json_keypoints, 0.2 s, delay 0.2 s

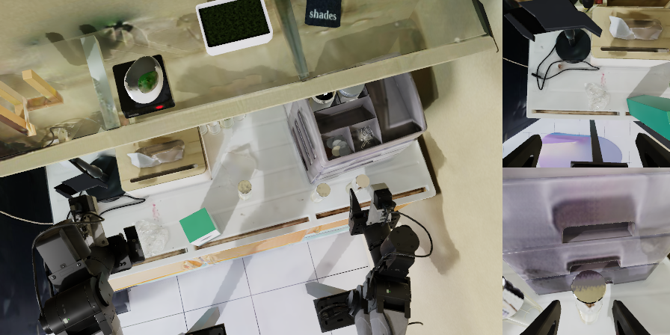R 257 -276 106, 92 -8 -38, -9 -100 -1, 50. L 271 268 260, 45 2 -89, 3 -100 0, 92. Camera 161 15 1096, 21 -5 -98, -24 -97 0
{"right": {"points": [146.8, -266.3, 151.2, 260.6, -240.9, 106.2, 254.3, -310.6, 105.3]}, "left": {"points": [217.6, 266.3, 367.3, 272.9, 212.3, 259.8, 269.5, 324.2, 260.1]}}

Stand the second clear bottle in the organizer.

{"right": {"points": [163.0, -267.8, 140.7, 278.2, -247.8, 96.7, 269.6, -316.7, 97.6]}}
